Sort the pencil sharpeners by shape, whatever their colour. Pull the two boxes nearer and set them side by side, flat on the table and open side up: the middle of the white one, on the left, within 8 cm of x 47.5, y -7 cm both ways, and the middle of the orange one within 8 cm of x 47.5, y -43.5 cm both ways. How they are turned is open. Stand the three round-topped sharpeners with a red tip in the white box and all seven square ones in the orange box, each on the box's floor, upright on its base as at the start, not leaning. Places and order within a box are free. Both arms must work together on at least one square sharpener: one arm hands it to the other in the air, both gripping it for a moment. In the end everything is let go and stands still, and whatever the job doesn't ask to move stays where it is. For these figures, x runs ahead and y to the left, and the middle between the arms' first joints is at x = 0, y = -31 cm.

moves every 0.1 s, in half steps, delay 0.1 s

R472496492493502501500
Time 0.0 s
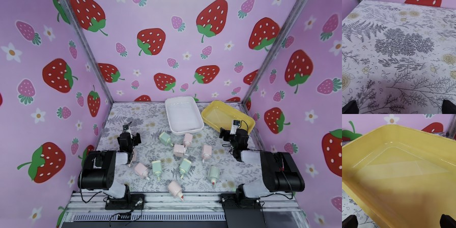C550 R601693381507541591599508489090 L435702378483549585598500519090

R443492483484504501500
R441486480484504501500
R442474482484510504500
R449478478480516503500
R440486472475518503500
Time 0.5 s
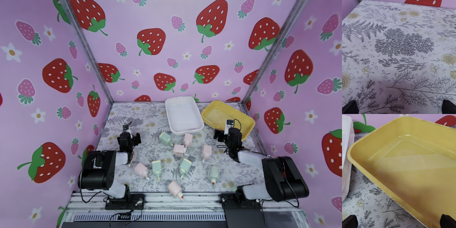C550 R589692378504548588599507491090 L435702378483549585598500519090

R455490475477516503500
R460492472477518503500
R459492468476520502500
R442484465476518502500
R452486472480516500500
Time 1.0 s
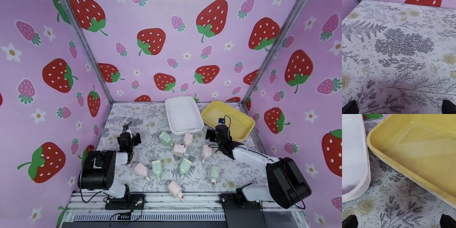C550 R572688374505560580599508487090 L435702378483549585598500519090

R460494472477518500500
R460504466472520497500
R445500462469518497500
R456498468477514497500
R462500465476516496500
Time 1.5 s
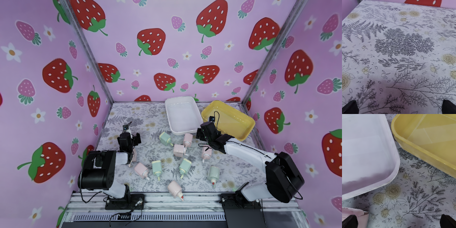C550 R557685370505570571598509484090 L435702378483549585598500519090

R460502463473516493500
R443494463472516494500
R456494468477512494500
R465496465477514492500
R463498461475514492500
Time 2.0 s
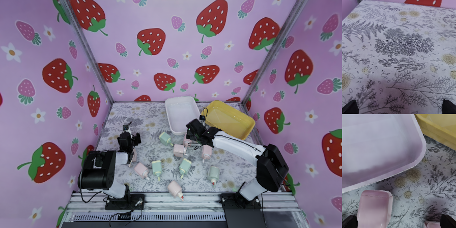C550 R546683366507578562598507480090 L435702378483549585598500519090

R449494463475512492500
R460496463477510492500
R474512469477510492500
R486522475477510492500
R484528482480508492500
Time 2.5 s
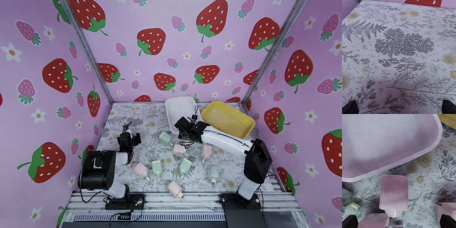C550 R535682363510584553597504475090 L435702378483549585598500519090

R483524483483506494500
R487518484486504494500
R497514489490504496500
R501514493493502496500
R507518496494502494500
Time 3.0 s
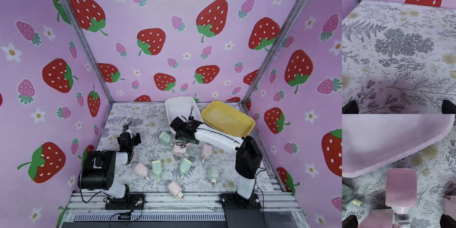C550 R531686363511588546596502473090 L435702378483549585598500519090

R507522499494502494500
R510526501496502493500
R508524500496502493500
R508518497496502493500
R511516494496502493500
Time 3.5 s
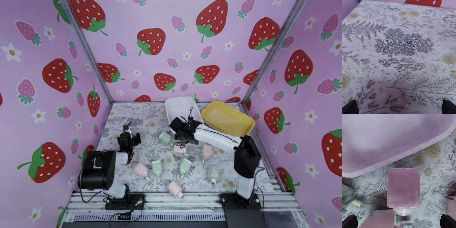C550 R530687363511588546596502473090 L435702378483549585598500519090

R511514494496502493500
R511514494496502493500
R511514494496502493500
R511514494496502493500
R511514494496502493500
R511512494497502494500
R511508494
R510504496
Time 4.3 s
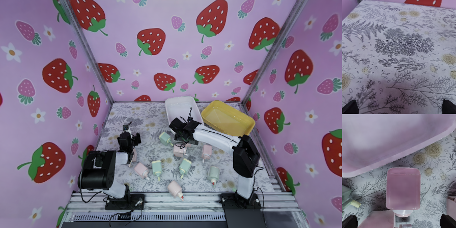C550 R530689363512588545596500473090 L435702378483549585598500519090

R506500497
R506500497
R507500499
R507500499
R507500499
R506498497
R507498499
R507498499
R507498499
R506498497
R506498497
R506498500
R506498500
R506498500
R504498499
R509524508
R511550517
R516570530
R510576541501502499500
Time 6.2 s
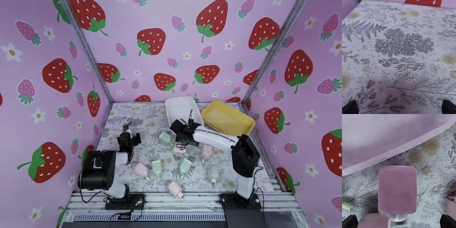C550 R533696363515589543596498471090 L435702378483549585598500519090

R503562542
R496546538504498504500
R493522524504496504460
R490508516504496504460
R492500509503496503473
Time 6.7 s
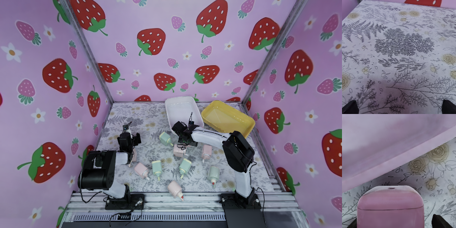C550 R534705368515589544595498470056 L435702378483549585598500519090

R496502504501496501489
R496502504501496501490
R496502504501498501490
R496502504
R496502504
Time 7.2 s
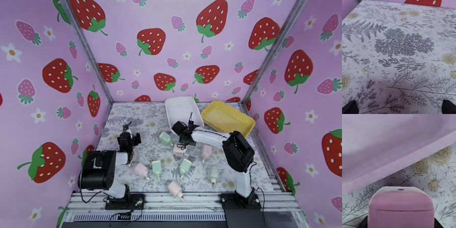C550 R534705369515589544596498471055 L435702378483549585598500519090

R496470504
R497436503
R500392506
R500352508
R528338520504502504490
R564338521504506504490
R591372522503510500490
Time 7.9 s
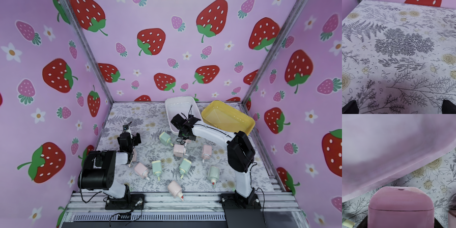C550 R534690371515589543595499470055 L435702378483549585598500519090

R600404521501510499490
R592430518501508499490
R558446513
R555448515507502504490
R561448521509502506490
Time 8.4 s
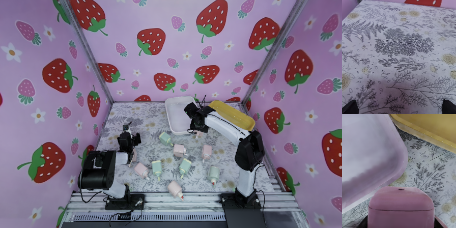C550 R553681377522590538592495460055 L435702378483549585598500519090

R575448527510504507490
R557452522511504506490
R559454525511504506490
R558456527510502504490
R568456531510504504490
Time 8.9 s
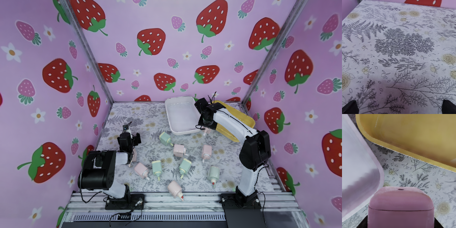C550 R565679381523590536590495456055 L435702378483549585598500519090

R554454525513504504490
R558452529513504504490
R558452532516502504490
R567450538516504504490
R552450532516502504490
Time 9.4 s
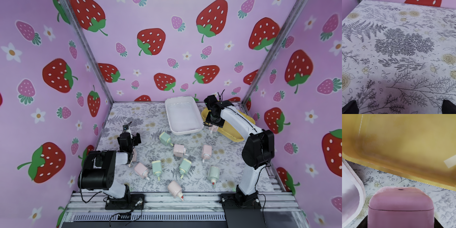C550 R580680385525591533587494450055 L435702378483549585598500519090

R555448535516504504490
R555448541516504504490
R565448548516504504490
R550458538513502501490
R555472538508504500490
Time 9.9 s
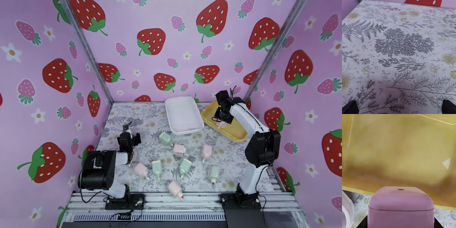C550 R592676390526590535583497445055 L435702378483549585598500519090

R557476539507504501490
R568474545507504501490
R552472535508502500490
R560470531508504500490
R560470534507504499490
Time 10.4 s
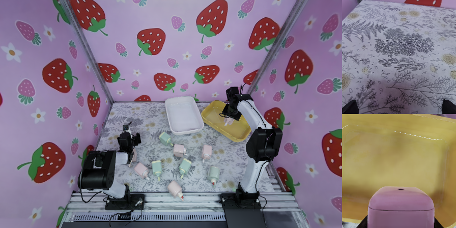C550 R607676395529590533579497439056 L435702378483549585598500519090

R569468544508504500490
R551472534508502500490
R560476528506504500490
R558474529506504500490
R562470539506504500490
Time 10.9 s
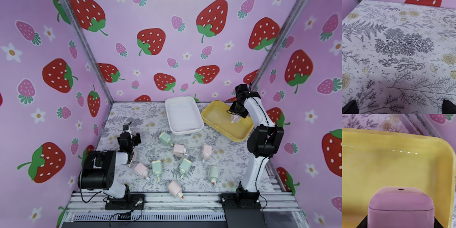C550 R619675401531590532576497435056 L435702378483549585598500519090

R548474531506502500490
R545480520506502500490
R537484514503502500490
R531482520
R528482523507500499490
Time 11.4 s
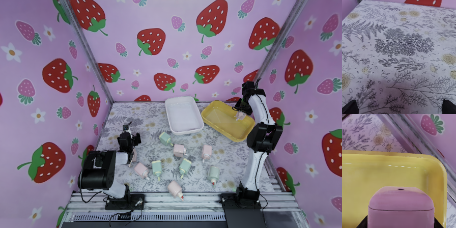C550 R629675406532590530573497432056 L435702378483549585598500519090

R524484515506500500490
R517480511506500500490
R511482514508498500490
R506486511508498500490
R504492510507498499490
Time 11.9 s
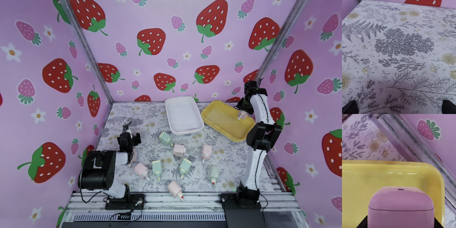C550 R632677407532590529572497431056 L435702378483549585598500519090

R506494511507498499490
R507490513510498499490
R507484516511498497490
R506480514511498497490
R506470514513498499490
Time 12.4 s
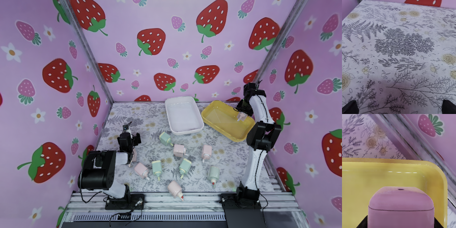C550 R632681406531591527572496431056 L435702378483549585598500519090

R504468513513498499490
R503468511511498497490
R503468511511498497490
R504468510511498497490
R503468511511498497490
R503468511511498497490
R504466510511498497490
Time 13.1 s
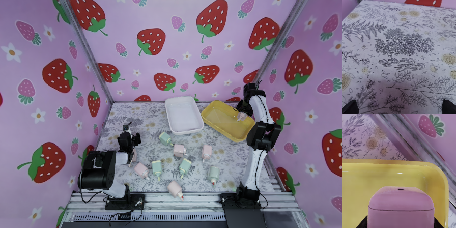C550 R633681407531591528572496431056 L435702378483549585598500519090

R504466510511498497490
R504466510511498497490
R504466510511498497490
R504466510511498497490
R503468508510500499490
R501468507510500499490
R501470504508500500490
R501470504508500500490
R501470504508500500490
R501470504508500500490
R500470506507500499490
R499470504507500499490
R499470504507500499490
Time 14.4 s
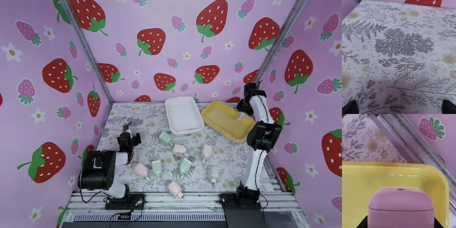C550 R633680408531590530572497431056 L435702378483549585598500519090

R499476501507500499490
R499476501
R499476501
R497480500
R499482499
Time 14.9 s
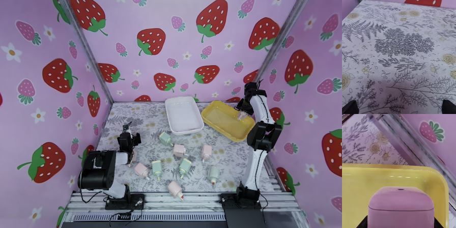C550 R633679408532590531572498431056 L435702378483549585598500519090

R499482499
R499482499
R492506503
R484532507
R483560506
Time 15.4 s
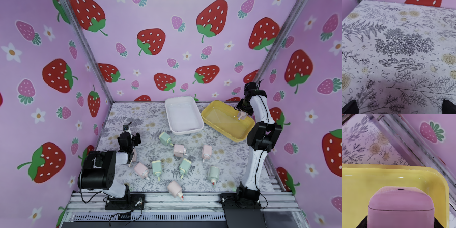C550 R633681408532590531572498431056 L435702378483549585598500519090

R492570509
R493546513508500497490
R494532520511500497490
R496528524514500497490
R493530518511500497490
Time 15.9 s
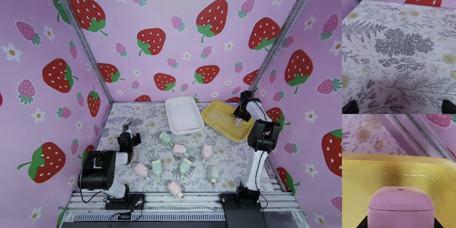C550 R633696407531591528572496431056 L435702378483549585598500519090

R493530513510500499490
R493514513510500499490
R493506516510500499490
R493496513507500499522
R492492511507500499522
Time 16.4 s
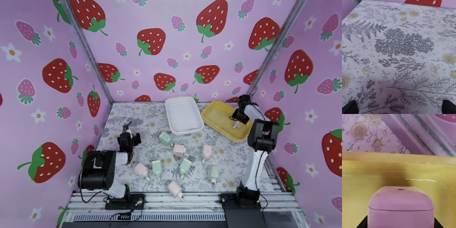C550 R633703407532590530572498431058 L435702378483549585598500519090

R492492506504500499515
R490496501
R489498497
R489498494
R483464489
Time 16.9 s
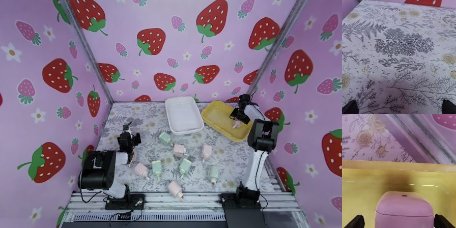C550 R633702409532589533572500431076 L435702378483549585598500519090

R474430483
R440410469499486499500
R411400459503474497500
R394432451501466496500
R394476448497462497500
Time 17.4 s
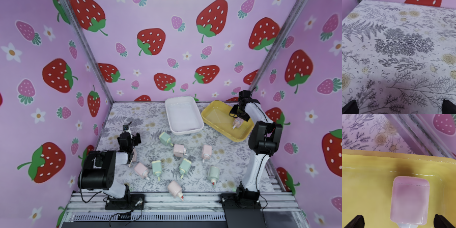C550 R626688406531587539577501436076 L435702378483549585598500519090

R402514457494464497500
R435528472493474499500
R435522478499474499500
R428508479504470499500
R411502471506466500500
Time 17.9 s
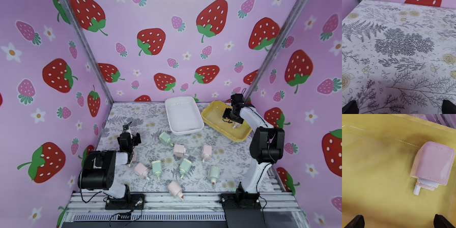C550 R610688399525587543588498452076 L435702378483549585598500519090

R426496483506472500500
R428498485506472500500
R428506479506470500500
R415514466503466500500
R428508476503472500500
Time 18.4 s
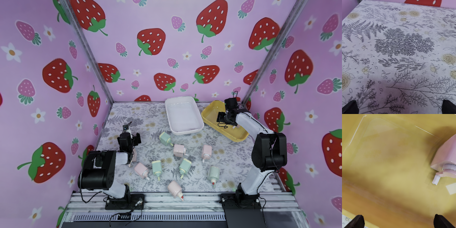C550 R595687393516585551596499471076 L435702378483549585598500519090

R426502480504472501500
R425502479504470501500
R412508466503466500500
R428506473501472501500
R426504475503472500500
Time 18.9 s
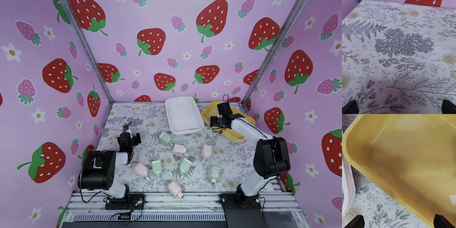C550 R580686388506583556600499490076 L435702378483549585598500519090

R426506475504472501500
R414508465503468500500
R428508471501472501500
R429506472501472501500
R429506472503472503500
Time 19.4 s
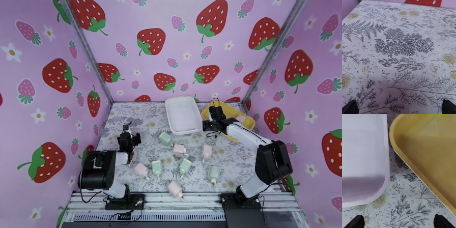C550 R568686384497581558600499506076 L435702378483549585598500519090

R415508464503466503500
R428508471501472501500
R428506471501472501500
R428506471503472503500
R414508462503466503500
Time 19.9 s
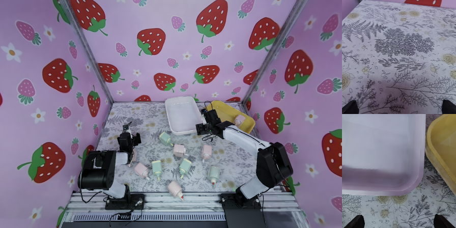C550 R556686380487579560597499522076 L435702378483549585598500519090

R431508468501472501500
R429508469501472501508
R426508469503470503508
R412510461503466503505
R431512468500472503500
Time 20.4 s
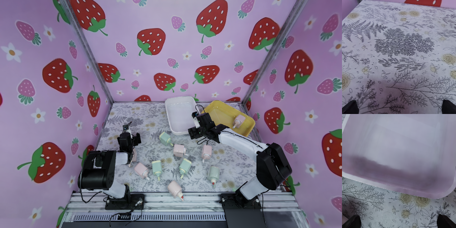C550 R540685374474577559591499542083 L435702378483549585598500519090

R431512468500472503500
R428516468500470503500
R412516461501466501500
R426520466499472501500
R426524469497472500500
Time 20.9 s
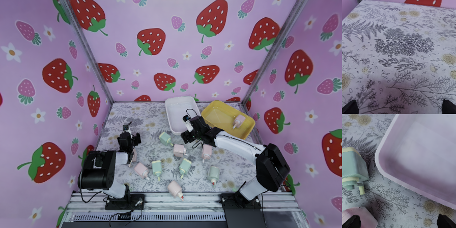C550 R526683368462574556582499558084 L435702378483549585598500519090

R422524473497470500500
R411520471499466501500
R422514473500472503500
R431520485500476503500
R442528496499482501500
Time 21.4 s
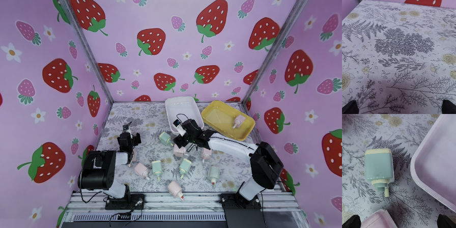C550 R515684363453573550572499570084 L435702378483549585598500519090

R441534500499484501500
R446534497497486500500
R452528495499486501500
R462520496499490501500
R467522499497492503500
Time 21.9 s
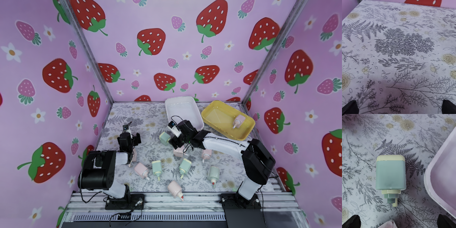C550 R508688364450573547567498574084 L435702378483549585598500519090

R470526502496494501500
R470530502496494501500
R472532503496494499500
R472532503496494499500
R473526502497496500500
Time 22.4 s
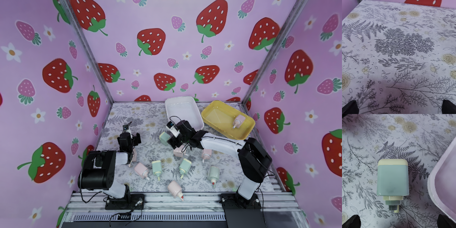C550 R506689365450572547567498574084 L435702378483549585598500519090

R477524497
R480522494497496500500
R483522494496496499500
R484524493496496499500
R484524493494496497500
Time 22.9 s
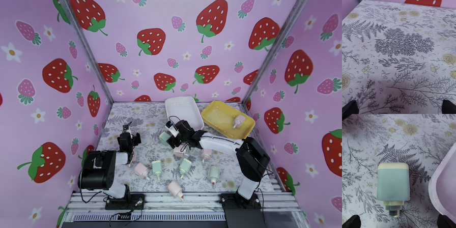C550 R505689366449571548567498575084 L435702378483549585598500519090

R484524493494496497500
R484524493494496497500
R486524492494496497500
R486526492494496497500
R489524492494496497500
R491518494
R491516494
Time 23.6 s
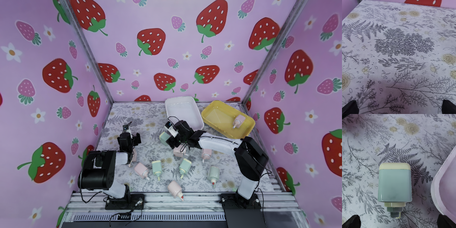C550 R504690366449572547566498575084 L435702378483549585598500519090

R491516494
R491516494
R491516494
R494514494
R496508493
R499502496
hold
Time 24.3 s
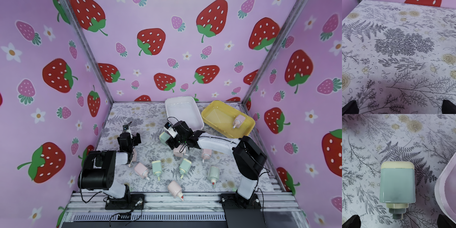C550 R503692365449573545565499576084 L435702378483549585598500519090

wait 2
R487516507
R476530516
R466544523
R463548526
R462540530501500504500
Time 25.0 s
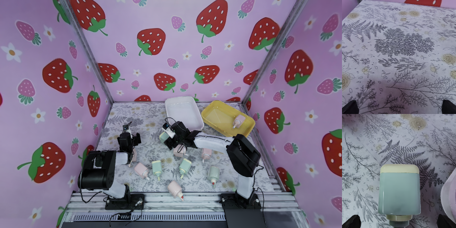C550 R500698367450575544565499576084 L435702378483549585598500519090

R459532533503498506500
R463524528504500507500
R469518526504500504500
R482510516
R487500510
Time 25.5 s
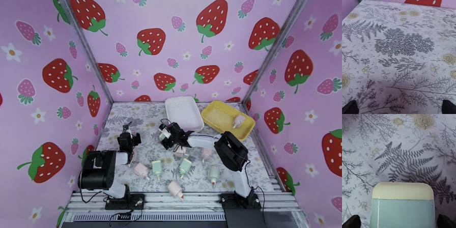C550 R494706372449575543564500577084 L435702378483549585598500519090

R494496506503500503460
R496496504503500503460
R496496504503500503479
R496496504503500503490
R496496504503500503490
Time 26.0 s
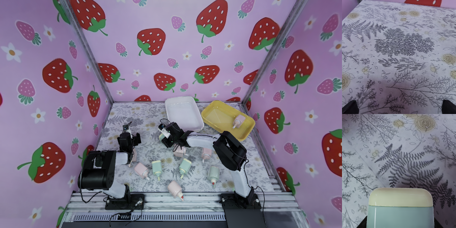C550 R494706372449574543564500577055 L435702378483549585598500519090

R496496504503500503490
R496496504
R496496504
R497466503
R497436503
R499428501
R500402503
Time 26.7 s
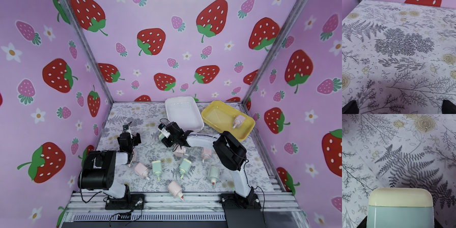C550 R493704373449575543564500577055 L435702378483549585598500519090

R503382500
R506360500
R506370500506502506490
R524376504506508506490 L520494508496500499500
R542390505503514503490 L538490515493500499500
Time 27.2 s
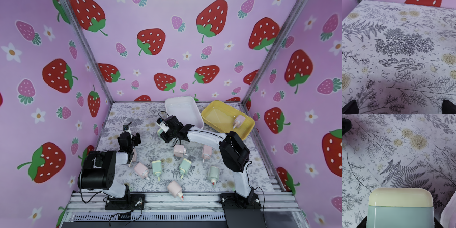C550 R492689374448573544564500577055 L435702378483550585598501519090

R557392511500518500490 L555484524490500499500
R548402511501516501490 L538480524493496499500
R567414524503524503490 L540480522489494497500
R588430531503532503490 L547484521486492497500
R603440535503538503490 L567480527483494497500
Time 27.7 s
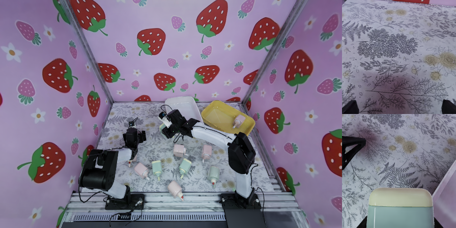C550 R497680375451574545568500573055 L445700382486554583599501516090

R589450527504534501490 L550488521484492499500
R589460524504534501490 L545498517480490500500
R592466524503536500490 L545506514476490499500
R603470526501538501490 L562498520476492499500
R586464524503532503490 L547496515482492499500
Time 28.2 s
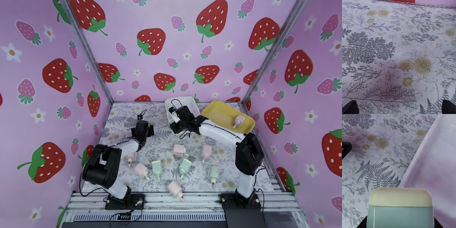C550 R513678381461575554581500559055 L461695389489561578599499514090

R593462528506536503490 L545496514480492500460
R595462527506538503490 L547500513477490503460
R603464526506540503490 L564496521476492502470
R584464521506532503490 L550496513482494501491
R591464525507534501490 L545498508480492503495
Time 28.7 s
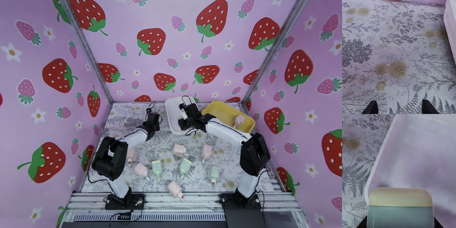C550 R526677387471575559590500544055 L473691394491567573599498514045

R593464525507536501490 L545500508477492503500
R603466526507540501490 L562496520477494503500
R589464521507534501490 L548496511480494503500
R592464521507536501490 L544500507479494504500
R593464519506536500490 L547502507476494504500
